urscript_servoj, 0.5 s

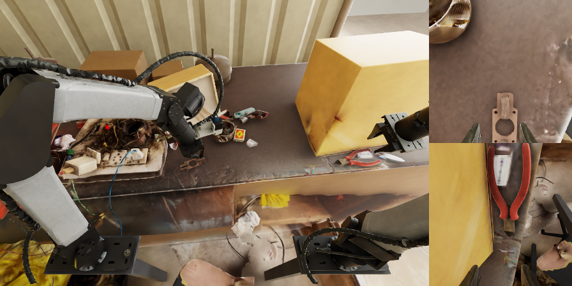R joints -37 86 66 -59 -13 44, 261 -460 126, 29 7 -96, -94 -17 -29, 40. L joints -37 103 66 -37 9 28, 288 61 52, 13 -29 -95, -91 -40 0, 37. Camera -79 4 557, 62 0 -78, 0 -100 0
servoj([-0.6482, 1.5030, 1.1511, -1.0248, -0.2266, 0.7658]) # right
rq_move(146) # right
servoj([-0.6468, 1.7985, 1.1603, -0.6479, 0.1530, 0.4903]) # left
rq_move(153) # left

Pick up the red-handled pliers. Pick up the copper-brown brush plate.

servoj([-0.6901, 1.6553, 1.1113, -0.8780, -0.2532, 1.0302]) # right
rq_move(167) # right
servoj([-0.6496, 1.7989, 1.1627, -0.6432, 0.1694, 0.5040]) # left
